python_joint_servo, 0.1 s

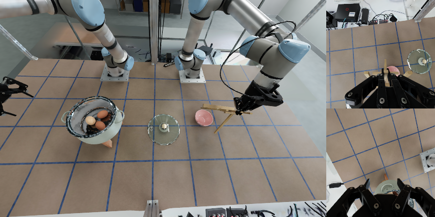R joints 61 -69 59 -75 -91 -279, 602 -550 362, -10 3 -99, -94 33 10, 88. L joints -68 -95 -91 -71 83 27, 604 439 316, 24 -3 -97, -12 -99 0, 13. Camera 870 11 807, -50 6 -86, 3 100 6
right.servo_j([1.070, -1.209, 1.027, -1.305, -1.587, -4.864])
right.gripper.move(0.088)
left.servo_j([-1.190, -1.657, -1.590, -1.245, 1.457, 0.476])
left.gripper.move(0.013)

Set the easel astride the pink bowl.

left.servo_j([-1.312, -1.700, -1.553, -1.195, 1.505, 0.237])
left.gripper.move(0.000)
